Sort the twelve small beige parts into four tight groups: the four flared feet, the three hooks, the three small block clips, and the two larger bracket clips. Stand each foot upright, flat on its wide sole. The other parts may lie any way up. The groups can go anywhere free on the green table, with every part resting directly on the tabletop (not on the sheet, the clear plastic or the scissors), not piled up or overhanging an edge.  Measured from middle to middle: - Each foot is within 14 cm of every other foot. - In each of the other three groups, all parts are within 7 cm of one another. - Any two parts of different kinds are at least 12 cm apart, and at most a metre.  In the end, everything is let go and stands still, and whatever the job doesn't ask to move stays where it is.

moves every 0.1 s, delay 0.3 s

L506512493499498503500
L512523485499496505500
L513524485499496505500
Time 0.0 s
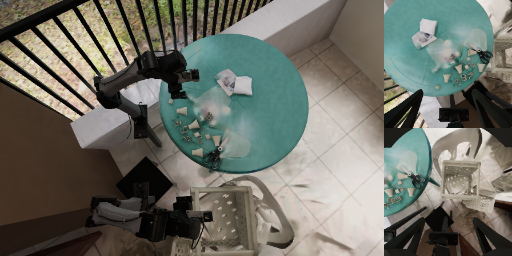C574 R502721223544590506511502401092 L492717358549587503508499400092

L517525484498494505500
L520525486499491505500
L522530482498490506500
L517523487499492504500
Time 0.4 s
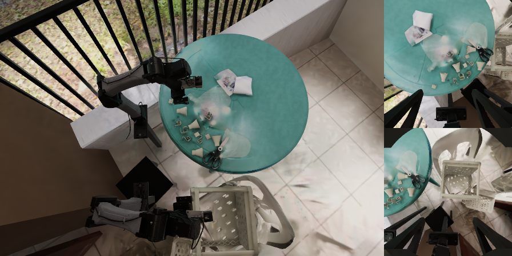C574 R502721223544590506511502401092 L494724353543590501508498400092

L516523488499491504495
L517523487499490504495
L520530481499490506500
L515525486499492505500
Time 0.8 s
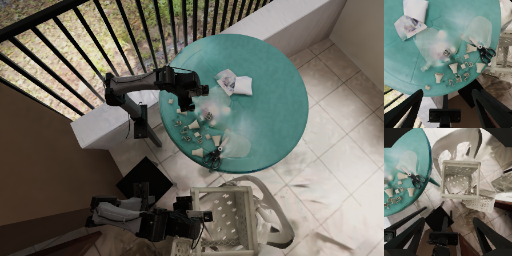C574 R502721223544590506511502401092 L499733348536593502514497401091

L515525486499492505490
L515525485499491505490
L518531480499491507495
L514525485499493506500
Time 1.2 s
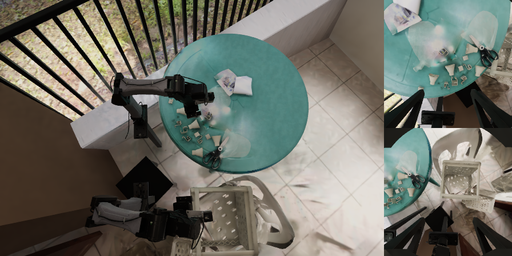C574 R502721223544590506511502401092 L504742342530595503520497402086

L514524486499492506491
L515524485499491505491
L518529479499491507495
L516520483499494504500
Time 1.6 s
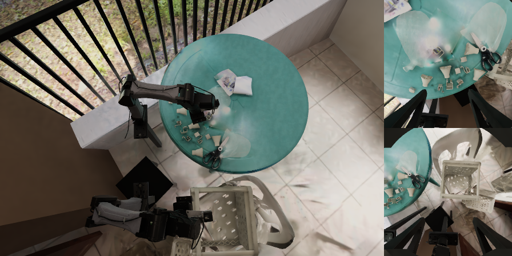C574 R502721223544590506511502401092 L509751337522597503526497403077

L517517484499493503490
L518517483498492503490
L521524478498492506495
L515521481498494505500
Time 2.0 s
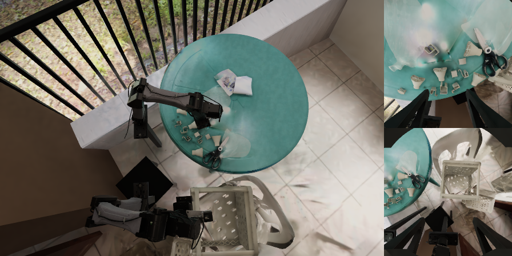C574 R502721223544590506511502401092 L513762332514599503532499405068

L513522481498494506500
L512519481497493506500
L513521480497493506500
L508522481497494507500
